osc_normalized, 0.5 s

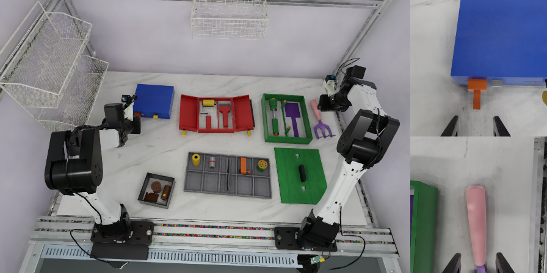R 528 -464 65, 40 0 -91, 6 -100 3, 33. L 429 342 49, 74 -1 -67, -2 -100 0, 32. Camera -110 45 853, 51 0 -86, 3 -100 2

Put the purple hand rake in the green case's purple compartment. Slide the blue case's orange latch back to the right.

[0.001, -0.004, -0.006, 0.000, 0.000, 0.000, 0.27, 0.000, 0.000, 0.000, -0.001, 0.004, 0.000, 0.33]
